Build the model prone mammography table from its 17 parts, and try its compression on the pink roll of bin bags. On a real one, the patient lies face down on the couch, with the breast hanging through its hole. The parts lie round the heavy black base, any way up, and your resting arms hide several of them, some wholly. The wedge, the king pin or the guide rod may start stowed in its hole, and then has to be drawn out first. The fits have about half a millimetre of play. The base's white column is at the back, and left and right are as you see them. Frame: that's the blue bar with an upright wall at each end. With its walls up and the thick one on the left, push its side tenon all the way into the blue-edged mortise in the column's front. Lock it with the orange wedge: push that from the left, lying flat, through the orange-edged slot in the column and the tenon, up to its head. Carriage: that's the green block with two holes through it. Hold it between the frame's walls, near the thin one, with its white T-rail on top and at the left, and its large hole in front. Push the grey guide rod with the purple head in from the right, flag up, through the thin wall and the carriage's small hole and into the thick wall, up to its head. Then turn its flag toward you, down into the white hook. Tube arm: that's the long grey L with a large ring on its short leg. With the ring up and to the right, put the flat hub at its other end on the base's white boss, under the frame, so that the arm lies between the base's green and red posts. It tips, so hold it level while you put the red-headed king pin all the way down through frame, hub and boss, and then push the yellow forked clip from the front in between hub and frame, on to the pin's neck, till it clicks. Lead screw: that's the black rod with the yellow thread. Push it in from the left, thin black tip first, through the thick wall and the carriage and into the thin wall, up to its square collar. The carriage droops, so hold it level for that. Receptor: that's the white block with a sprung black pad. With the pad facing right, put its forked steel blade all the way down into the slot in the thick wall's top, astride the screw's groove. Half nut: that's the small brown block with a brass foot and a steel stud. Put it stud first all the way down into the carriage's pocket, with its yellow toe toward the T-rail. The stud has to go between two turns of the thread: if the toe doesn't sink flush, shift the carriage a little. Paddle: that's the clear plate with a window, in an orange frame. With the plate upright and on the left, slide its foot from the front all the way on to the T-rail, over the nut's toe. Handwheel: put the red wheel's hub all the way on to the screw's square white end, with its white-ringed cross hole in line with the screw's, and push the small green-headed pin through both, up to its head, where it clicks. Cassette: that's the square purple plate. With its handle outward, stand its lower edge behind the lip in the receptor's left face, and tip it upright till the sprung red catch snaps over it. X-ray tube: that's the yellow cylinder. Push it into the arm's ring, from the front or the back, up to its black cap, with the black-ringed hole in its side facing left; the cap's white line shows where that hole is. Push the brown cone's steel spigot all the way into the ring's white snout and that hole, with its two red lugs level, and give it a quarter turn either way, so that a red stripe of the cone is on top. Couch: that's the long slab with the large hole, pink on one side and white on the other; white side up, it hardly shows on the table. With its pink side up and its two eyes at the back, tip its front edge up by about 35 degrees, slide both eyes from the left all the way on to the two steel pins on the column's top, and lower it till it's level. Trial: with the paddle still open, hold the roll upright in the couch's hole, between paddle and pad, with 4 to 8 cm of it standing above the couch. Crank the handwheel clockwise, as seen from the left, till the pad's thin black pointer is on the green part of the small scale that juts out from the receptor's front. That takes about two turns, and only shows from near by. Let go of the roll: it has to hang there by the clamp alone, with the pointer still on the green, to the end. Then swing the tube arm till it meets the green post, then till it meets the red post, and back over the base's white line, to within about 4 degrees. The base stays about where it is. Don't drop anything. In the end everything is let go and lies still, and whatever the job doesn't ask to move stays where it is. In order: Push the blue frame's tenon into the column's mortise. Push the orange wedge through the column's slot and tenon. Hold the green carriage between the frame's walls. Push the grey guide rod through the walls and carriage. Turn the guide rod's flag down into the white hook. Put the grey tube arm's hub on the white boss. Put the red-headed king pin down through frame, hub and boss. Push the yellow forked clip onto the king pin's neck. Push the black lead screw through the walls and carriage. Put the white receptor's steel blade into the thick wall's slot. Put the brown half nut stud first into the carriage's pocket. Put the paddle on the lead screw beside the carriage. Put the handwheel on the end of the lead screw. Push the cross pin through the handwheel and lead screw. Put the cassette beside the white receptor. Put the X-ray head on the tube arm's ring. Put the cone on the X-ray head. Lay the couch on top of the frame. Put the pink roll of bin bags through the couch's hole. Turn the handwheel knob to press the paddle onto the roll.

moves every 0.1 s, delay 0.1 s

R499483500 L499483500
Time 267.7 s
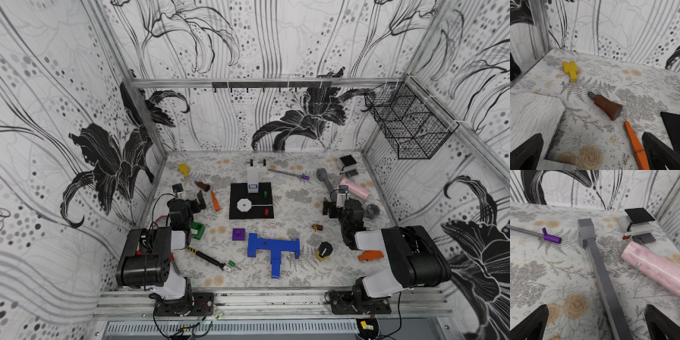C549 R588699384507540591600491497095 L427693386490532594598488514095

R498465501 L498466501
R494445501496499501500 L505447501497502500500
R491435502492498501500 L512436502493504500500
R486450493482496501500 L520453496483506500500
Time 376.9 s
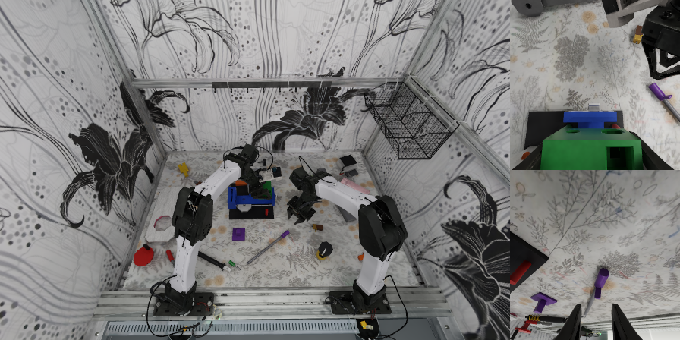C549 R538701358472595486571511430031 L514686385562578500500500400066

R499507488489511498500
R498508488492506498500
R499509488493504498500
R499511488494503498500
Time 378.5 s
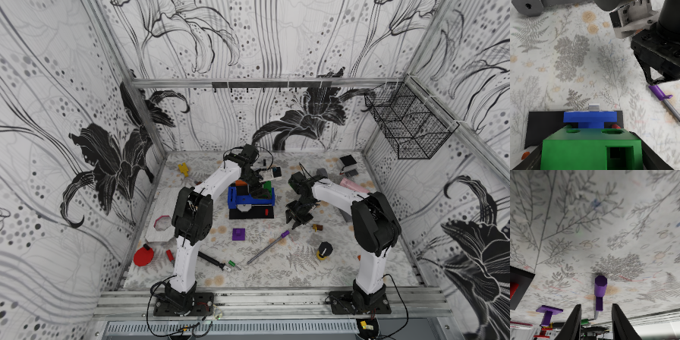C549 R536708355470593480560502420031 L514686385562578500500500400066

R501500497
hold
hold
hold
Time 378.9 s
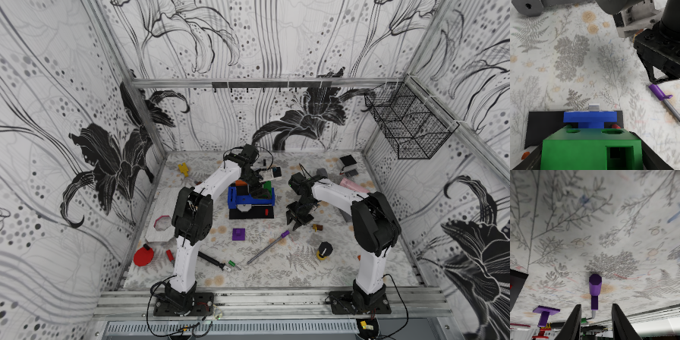C549 R537708354471593478560500420031 L514686385562578500500500400066

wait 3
R496507499502501500500
R494513497502502500500
R493517496503503500500
R493516499503503500500
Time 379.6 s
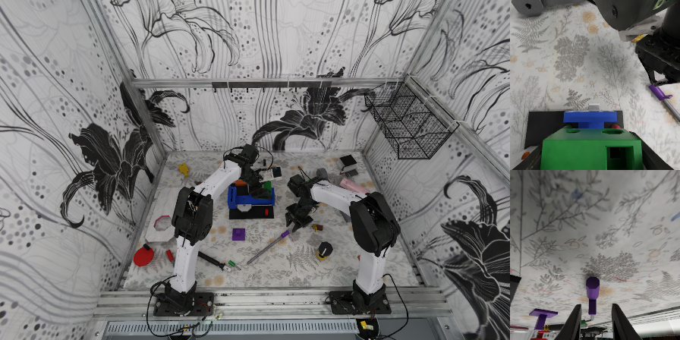C549 R536709353471593477560499420031 L514686385562578500500500400066

R494513504504502501500
R494511505504502501500
R496511504503501500500
R496511503
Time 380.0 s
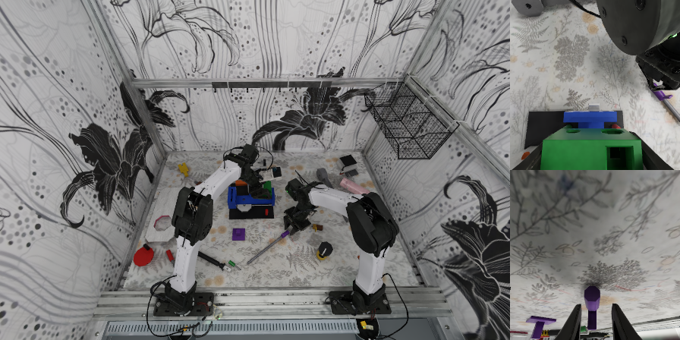C549 R534714351471593479559500419031 L514686385562578500500500400066

R497511503
R498511502
R498510501
R499507502
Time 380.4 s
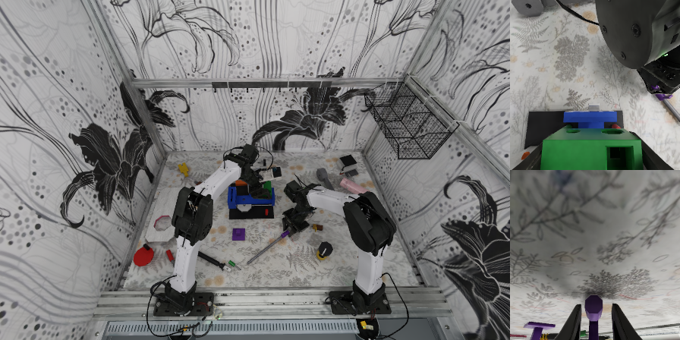C549 R533716351471593479559500419031 L514686385562578500500500400066

R499504503
R500503503502501500468
R501503503502501500468
R501503503502501500486
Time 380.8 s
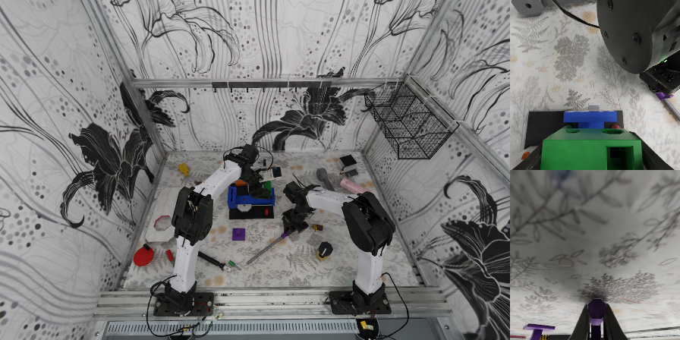C549 R533717351471593479559500419015 L514686385562578500500500400066

R501503502502501500486
R501502502502500500486
R502502502
R502502502
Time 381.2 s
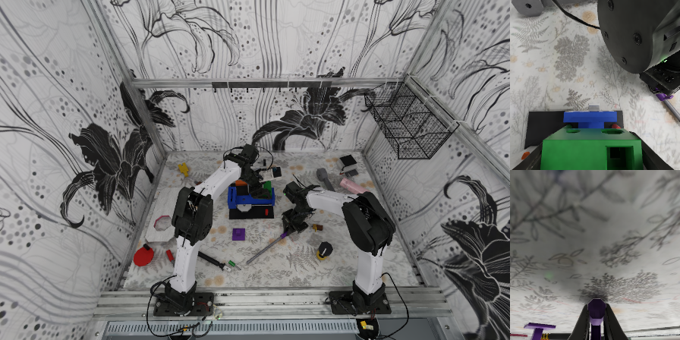C549 R532717351469593479558501419015 L514686385562578500500500400066

R502502502
R503502501
R503502501
R503502501
R503502501
R503502501
R503502501
R503502501
R503502501
R503502501
R503502501
R502492502500500499490
R502482503500501500490
R510476515500503499490
R517470526500505499490
R520469531500506499490
R527475530499506499490
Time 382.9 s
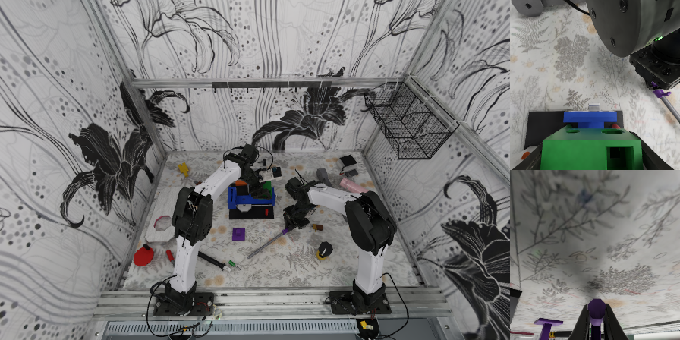C549 R534714354470593480556501417016 L514686385562578500500500400066

R530483524496505498490
R531486522495504498490
R533486523495504498490
R534485522496504498490
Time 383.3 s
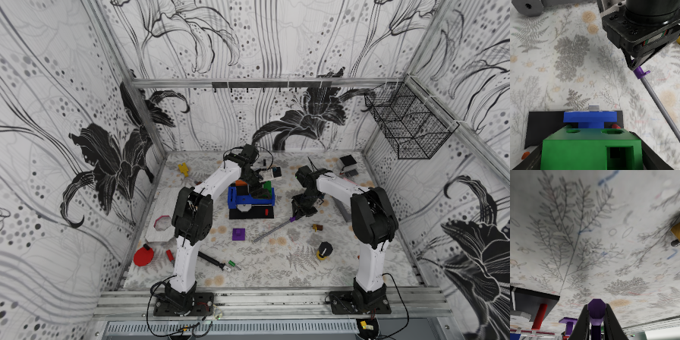C549 R544709366471594484548500412016 L514686385562578500500500400066

R534485520496504498490
R536486518496504499490
R537486517495504499490
R537486516495504500490
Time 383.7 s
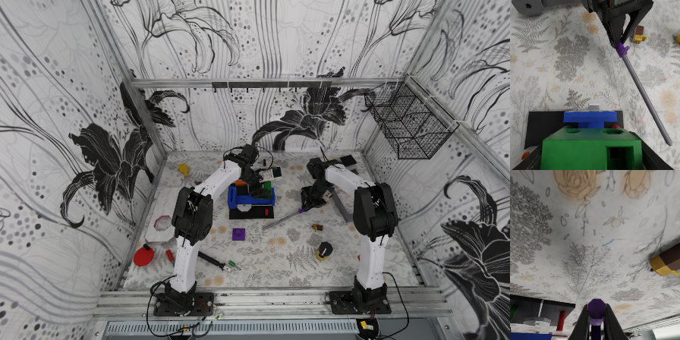C549 R553706374472595485542498409016 L514686385562578500500500400066

R538486515496505500490
R539486513496506501490
R537485511496507501490
R537485513497509502490
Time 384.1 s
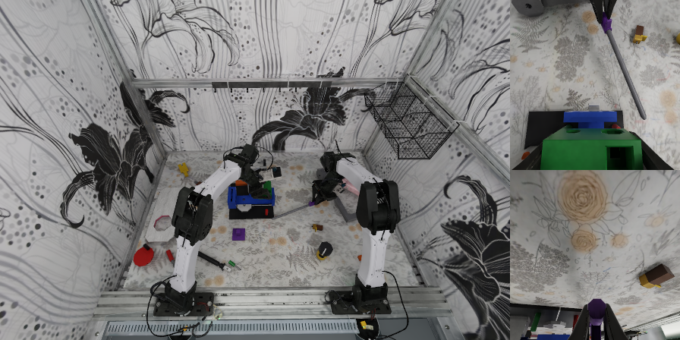C549 R567704382471595485533496406016 L514686385562578500500500400066

R533485513498511503490
R529485511499511504490
R519484512500513506490
R508484513502515508490
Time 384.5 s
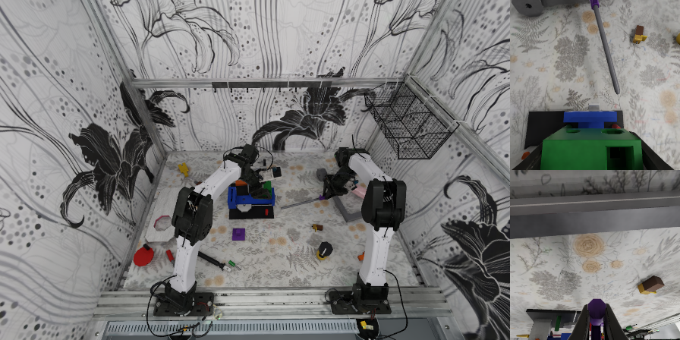C549 R579702387469595490521496402016 L514686385562578500500500400066

R500485512502513508490
R493487510502510507490
R489487508502507506490
R488487507502506505490
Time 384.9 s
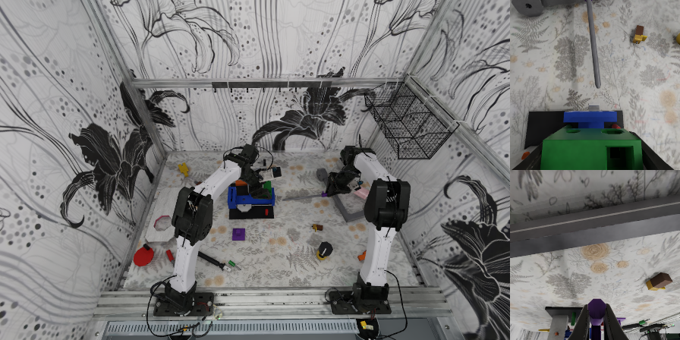C549 R581701389466594494511497401016 L514686385562578500500500400066

R487487507503505505490
R485486506503504505490
R484486505503503505490
R485486503502503505490
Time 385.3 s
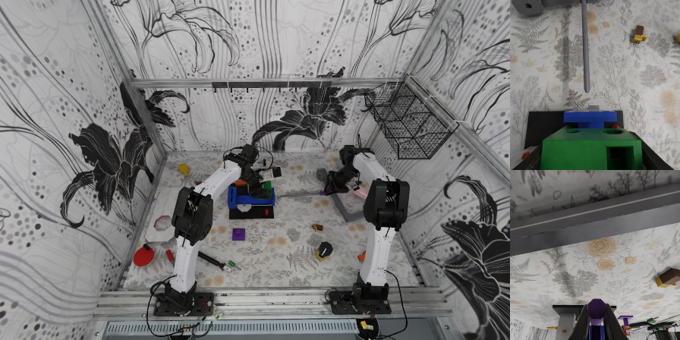C549 R579701391464593497506499400016 L514686385562578500500500400066

R488486502502502505490
R491486501502502504490
R493486501502501504490
R494486500502501504490
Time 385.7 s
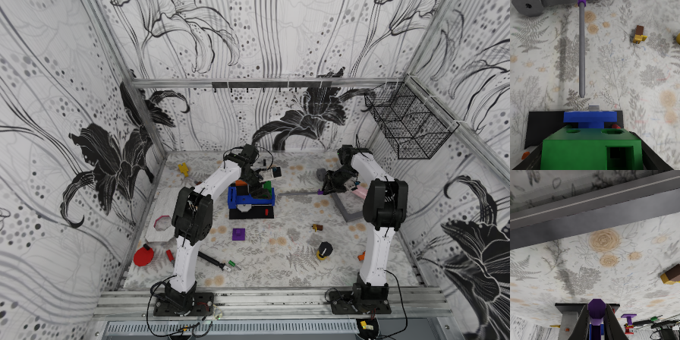C549 R577701392463593497504499400016 L514686385562578500500500400066

R493485500502500504490
R494485500502500503490
R495486500502500503490
R496486500502500502490
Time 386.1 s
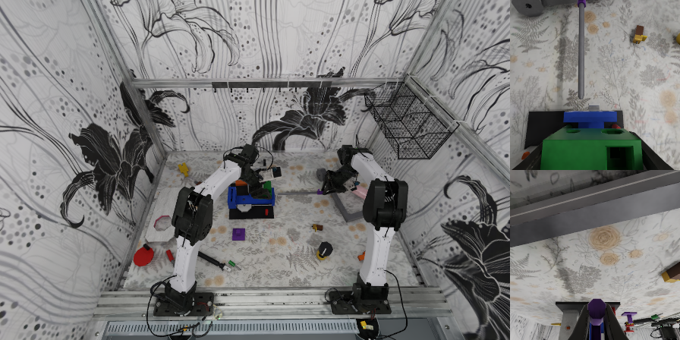C549 R576700392461592497503499400016 L514686385562578500500500400066

R498488500
R499491501
R499496501
hold
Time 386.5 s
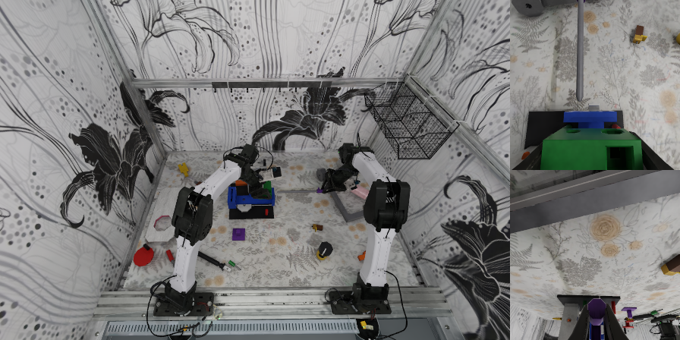C549 R575697392460591499503501400016 L514686385562578500500500400066

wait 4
L500505500
L499511501
L499516501
L499520500
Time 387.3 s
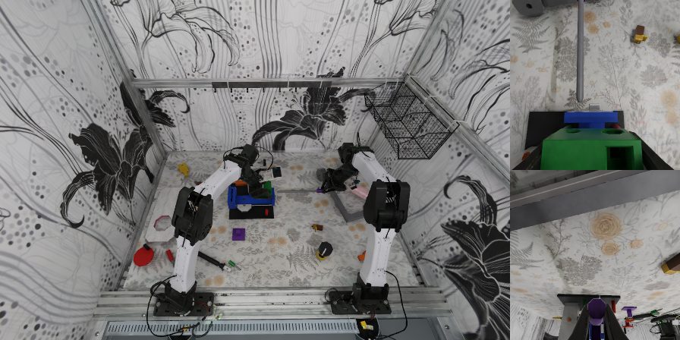C549 R575697392460591499503501400016 L514687385562578501500501400066

L499520501
L499518503501499500490
L499516503
L499513503
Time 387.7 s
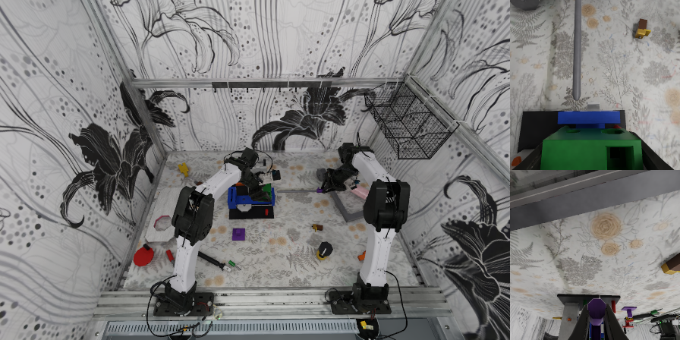C549 R575697392460591499503501400016 L514691385562578501500501400066

L499512503
L499513503
L498516502
L498516501
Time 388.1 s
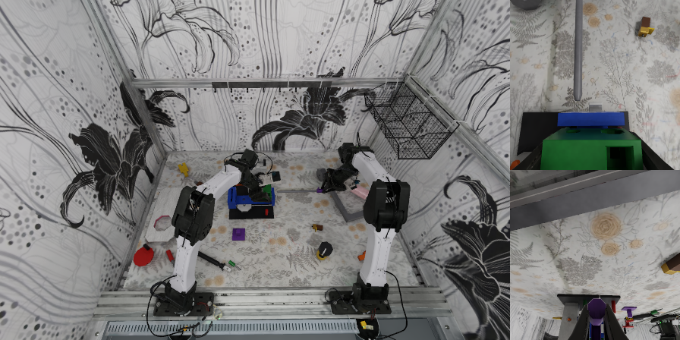C549 R575697392460591499503501400016 L514693385563578502500502400066

L498514501
L498513501
L498512501
L497512500498498502490
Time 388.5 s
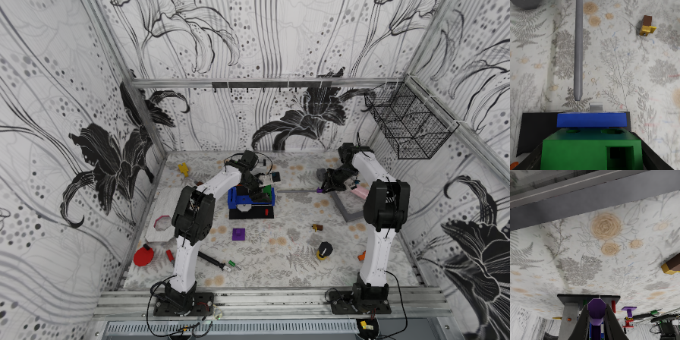C549 R575697392460591499503501400016 L514694385563578502500503400066

L497512500498499502490
L497512500498499502490
L498511500
L498510500
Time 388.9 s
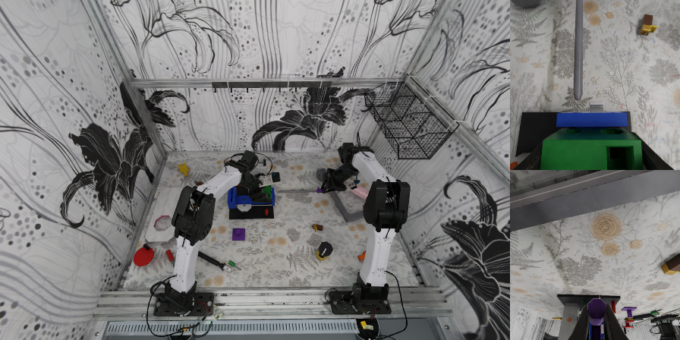C549 R575697392460592499503501400016 L514694385563578502500503400066

L498509500
L499506500
L499503500
hold
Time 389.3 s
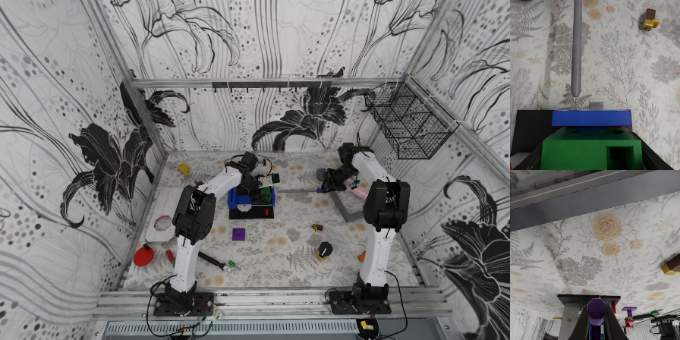C549 R575697392460592499503501400016 L513697385562579502501501400066

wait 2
R499500499499501499490 L501500500
R497500498498502497490 L501500499499499500490
R495500498498502498490
R493500498
R496499499
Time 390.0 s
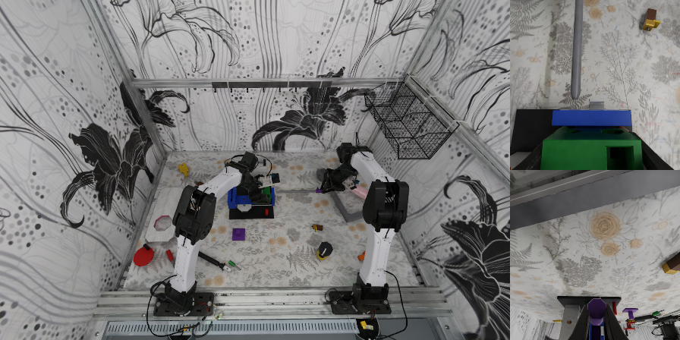C549 R574697392461592499502499400016 L513697385562579502502501400066

R498499499
hold
hold
R499498499
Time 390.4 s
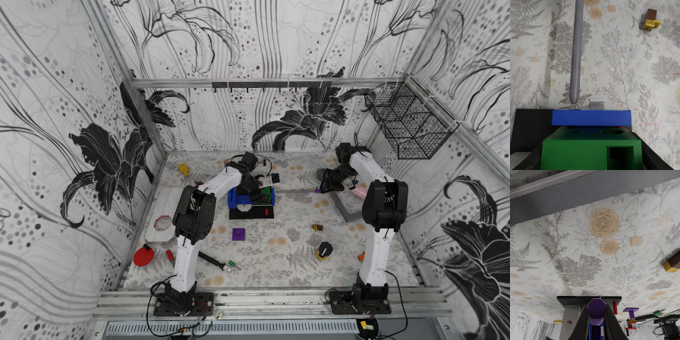C549 R574697392461592498502499400016 L513697385562579502502500400066

R498498499501500499490 L502500500501501500490
R497498499
R496498499
R496497498
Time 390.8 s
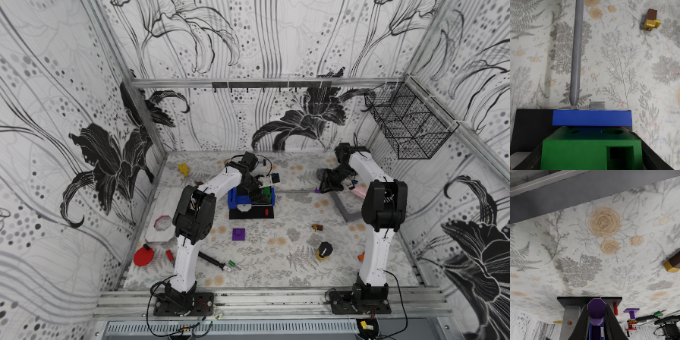C549 R573697392462592498502499400016 L513697386562579502502501400066

R496497498
R495497498
R494496498
R493496498
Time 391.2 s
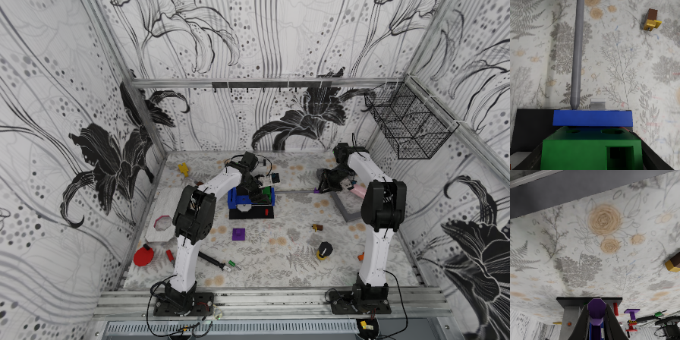C549 R572698392462593498501499400016 L513697386562579502502501400066

R492495498
R491495498
R491495499
R491495499
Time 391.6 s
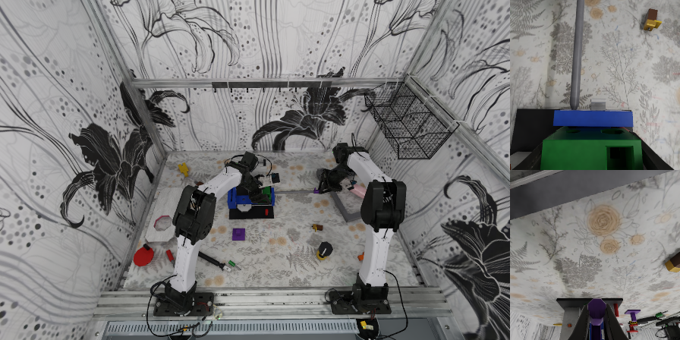C549 R572698392463593498501498400016 L513697386562579502502501400066

R491495499
R491495499
R491495499
R491495499
R491495499
R492496499
R492497499
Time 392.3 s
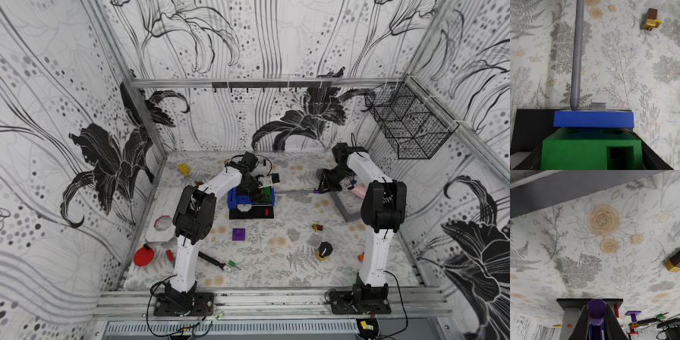C549 R572697392465594499501499400016 L513697386562579502502501400066

R492498500500499503490
R492498500500499503490
R492498500500499503490
R492498500500499503490
R492498500500499503490
R492498500500499503490
R492498500500499503490
R493498500500499503490
R493498500500499503490
R499499500500499502490 L500499499
R504499501500500501490
R508500501 L500499499500501500490
R510500501500501500490 L499498499
R512499499500500502490 L499498499
R513497498500500503490 L500499498
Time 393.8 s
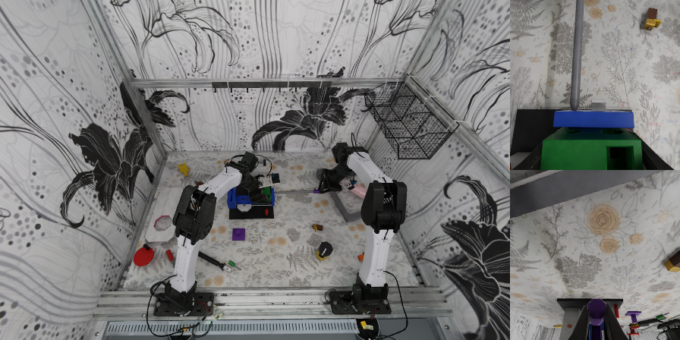C549 R572697392465594499500499400016 L513697386562579502501501400066

R510497498499500503490 L500499498
R507497498499500503490 L500498498
R506497498
R505497498
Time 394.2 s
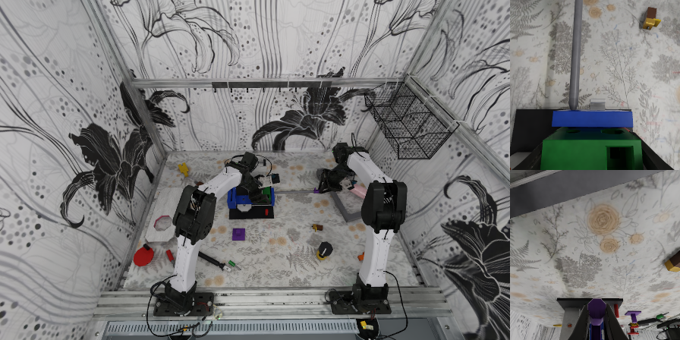C549 R572697392465594499500499400016 L513697385561579501501501400066

R505497498 L500498500
R505497498 L501498500
R505497498 L501498501
R505497498 L501498501
R505497498 L501498501
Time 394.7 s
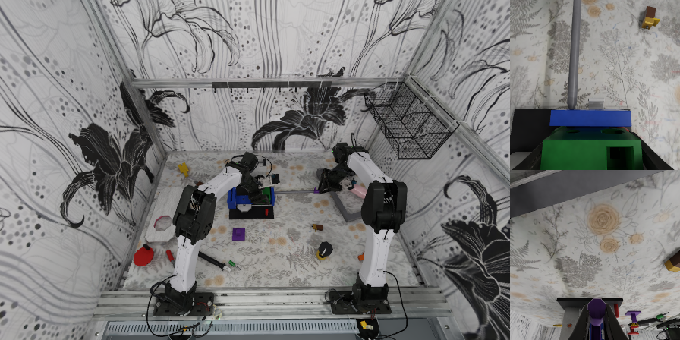C549 R572697392465594499500499400016 L513697385561579501501501400066

R504498498 L501498501
R504498498 L501498500
R507500500
R507500500
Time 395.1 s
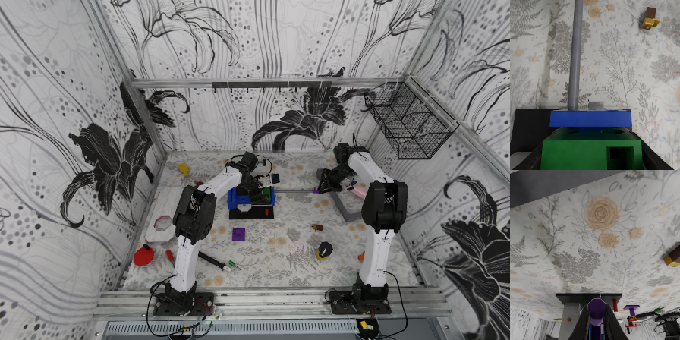C549 R571696391460592499501499400016 L513697385561579501501501400066

R506500500
R505500500
R504500500
R504501500
R504501500
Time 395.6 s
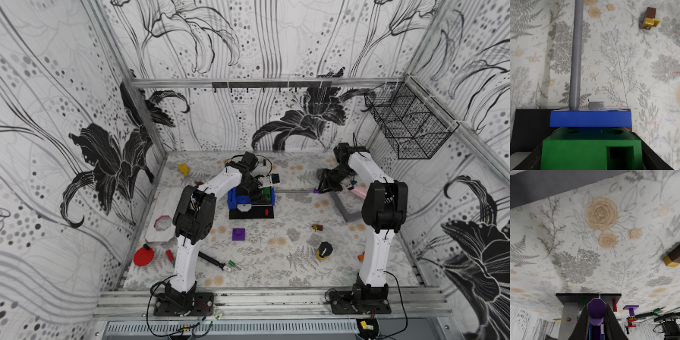C549 R571696391461592499501499400016 L513697385561579501501501400066

R503502500
R503502500
R502502500
R502502500
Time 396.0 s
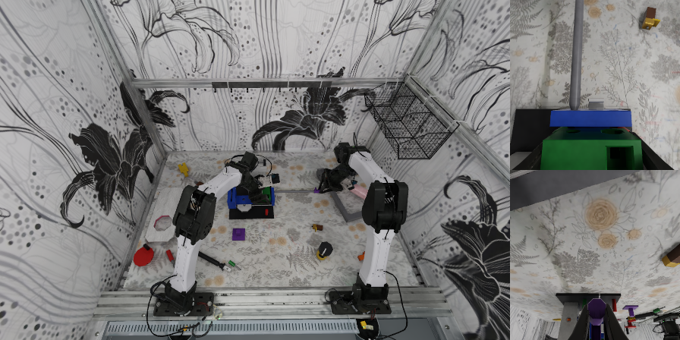C549 R572696391461592498501499400016 L513697385561579501501501400066

R502502500
R502502500
R501502500
hold
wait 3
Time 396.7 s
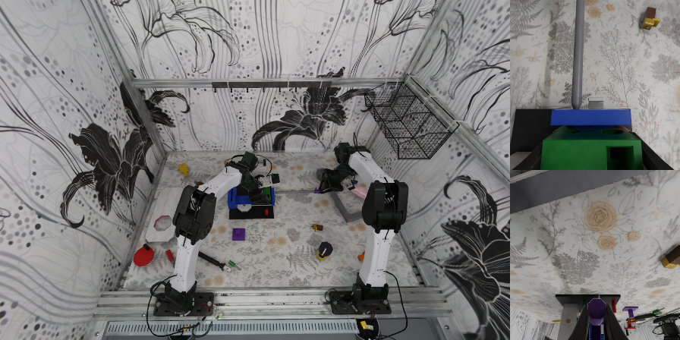C549 R572696391462592498502499400016 L513697385561579501501501400066

R504501502
R507501502 L501499500
R509501503
R510500503
R504500503
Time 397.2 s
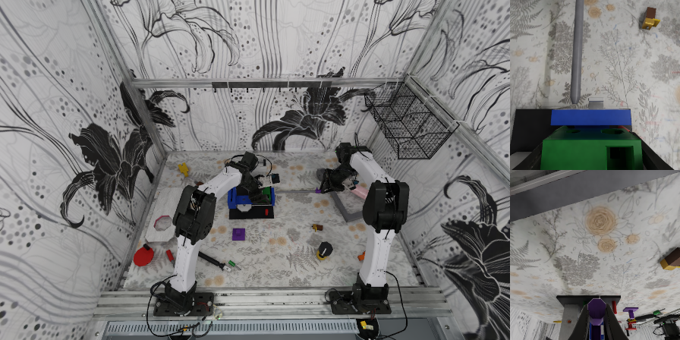C549 R573696391462593499501499400016 L513697385561579501501501400066

R498501502
R495502501
R496503501
R497503501
R497503501
R497503501
R497503501
R497503501
R497503501
R497503501
R497502501
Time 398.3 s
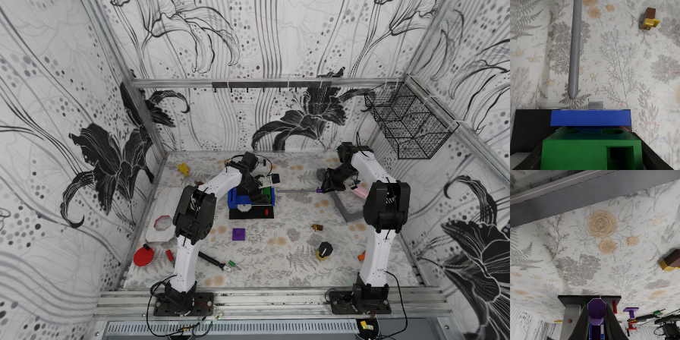C549 R575696391462593499501499400016 L513697385561579501501501400066

R498502501
R499502502
R500502502
R500502501
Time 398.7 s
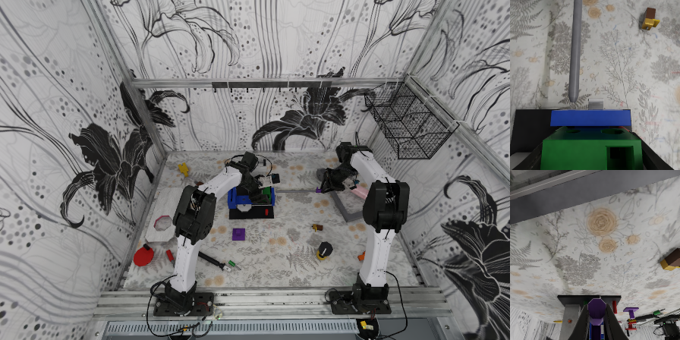C549 R574696391462593499501499400016 L513697385561579501501501400066

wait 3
R497501500 L501499501
R495501500500499500490 L501499501501499499490
R495501500
R496501500
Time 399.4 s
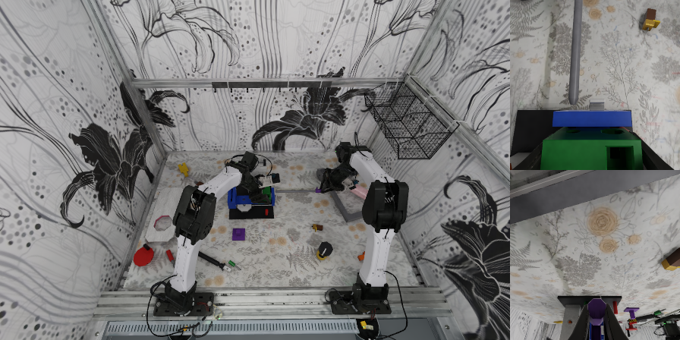C549 R574696392462593499501499400016 L513697386562579502501501400066

L499501498
L499501497
L499501497
L499500498
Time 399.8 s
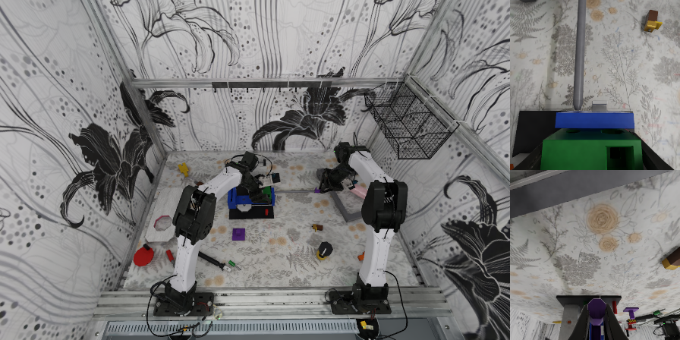C549 R573696391462593498501499400016 L514697386562578503502502400066

hold
hold
hold
hold
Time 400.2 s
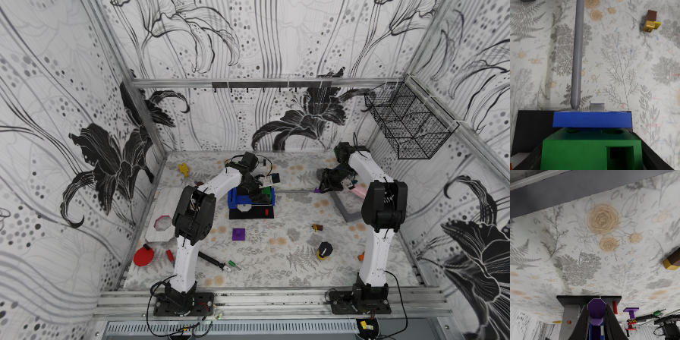C549 R573696392462593498501499400016 L514696386562578503502502400066

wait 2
R499499500 L500501499
R498498500 L499501499
R497498500
R496498500
R495498500
